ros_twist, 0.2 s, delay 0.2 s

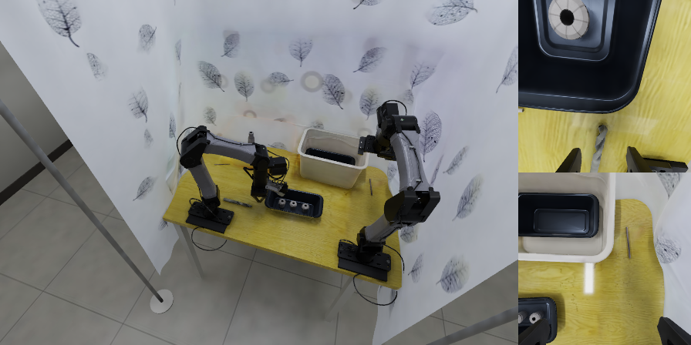R 269 -272 309, 45 0 -89, 2 -100 1, 92. L 100 133 90, 0 0 -100, -99 -17 0, 40. Camera -570 -74 998, 65 21 -73, 31 -95 0

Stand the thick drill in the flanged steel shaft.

right_twist: {linear: {x: 0.000, y: 0.000, z: 0.000}, angular: {x: 0.00, y: 0.00, z: 0.00}}
right_gripper: {position: 0.092}
left_twist: {linear: {x: -0.007, y: 0.042, z: -0.029}, angular: {x: 0.02, y: 0.00, z: -0.08}}
left_gripper: {position: 0.038}
